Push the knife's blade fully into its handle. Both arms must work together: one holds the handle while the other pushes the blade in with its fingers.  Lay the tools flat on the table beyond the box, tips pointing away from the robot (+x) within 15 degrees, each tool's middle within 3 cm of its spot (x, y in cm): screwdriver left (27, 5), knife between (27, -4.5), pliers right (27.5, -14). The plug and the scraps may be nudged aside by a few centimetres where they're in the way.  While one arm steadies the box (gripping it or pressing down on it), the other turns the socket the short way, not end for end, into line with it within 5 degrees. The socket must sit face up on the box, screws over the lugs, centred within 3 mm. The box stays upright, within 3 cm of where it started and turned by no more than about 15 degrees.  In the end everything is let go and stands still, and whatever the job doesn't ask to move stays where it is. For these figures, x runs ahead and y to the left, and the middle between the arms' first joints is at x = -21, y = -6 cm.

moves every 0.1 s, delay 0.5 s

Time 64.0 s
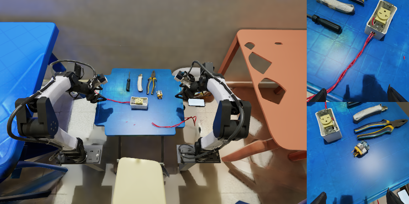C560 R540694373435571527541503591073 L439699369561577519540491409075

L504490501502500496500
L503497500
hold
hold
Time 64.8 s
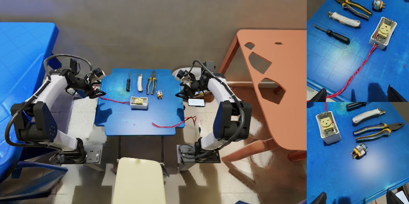C560 R540693374435571528541501591073 L440689373564572528543497410075

hold
hold
hold
hold
hold
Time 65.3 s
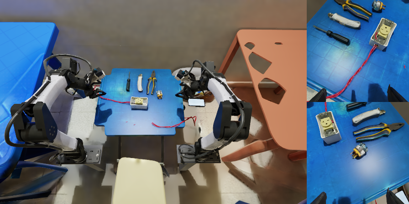C560 R540693374435571528541501591073 L440689373564572528543497410075

hold
hold
hold
hold
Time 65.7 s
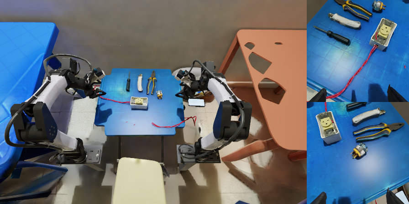C560 R540693374435571528541501591073 L440689373564571528543497410075

hold
hold
hold
hold
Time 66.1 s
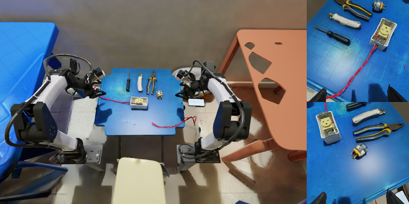C560 R540693374435571528541501591073 L440689373564571528543497410075

done
